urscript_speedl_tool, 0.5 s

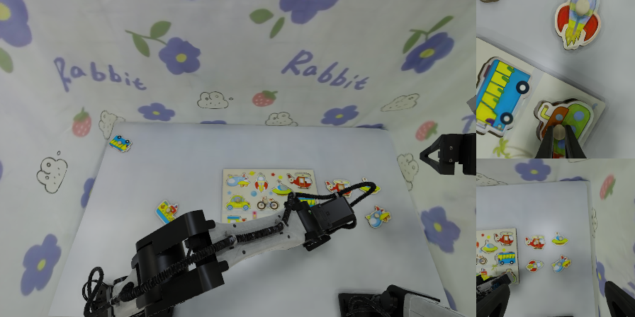R 412 375 209, 2 88 47, 100 0 -5, 94. L 204 654 133, 34 93 17, 45 0 -89, 12. Camera 678, 0 88 48, 100 0 0

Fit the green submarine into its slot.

speedl(in_tool([0.000, 0.000, 0.000, 0.00, 0.00, 0.00]), a=5) # right
rq_move(1) # right
speedl(in_tool([0.003, -0.005, 0.000, 0.01, -0.01, -0.02]), a=5) # left
rq_move(255) # left
